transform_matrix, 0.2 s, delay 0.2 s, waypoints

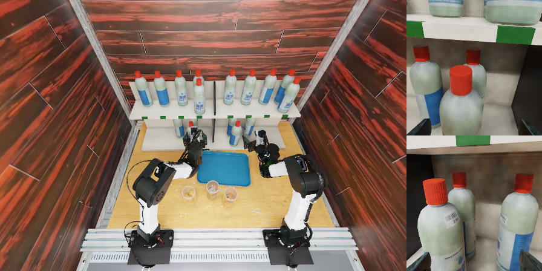R 492 -201 164, 93 37 2, 37 -93 -1, 80. L 485 116 192, 100 8 -4, 8 -100 3, 80. Camera -107 63 902, 63 1 -78, 0 -100 -1
right matrix: -0.017 0.366 0.930 0.492 -0.015 -0.931 0.366 -0.201 1.000 -0.008 0.021 0.164; gripper: 0.080
left matrix: 0.037 0.084 0.996 0.485 0.037 -0.996 0.083 0.116 0.999 0.034 -0.040 0.192; gripper: 0.080

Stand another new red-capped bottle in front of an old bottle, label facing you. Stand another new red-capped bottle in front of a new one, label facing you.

right matrix: 0.020 0.560 0.828 0.493 0.003 -0.828 0.560 -0.176 1.000 -0.009 -0.018 0.120; gripper: 0.081
left matrix: 0.097 0.286 0.953 0.487 0.010 -0.958 0.287 0.123 0.995 -0.018 -0.095 0.127; gripper: 0.081
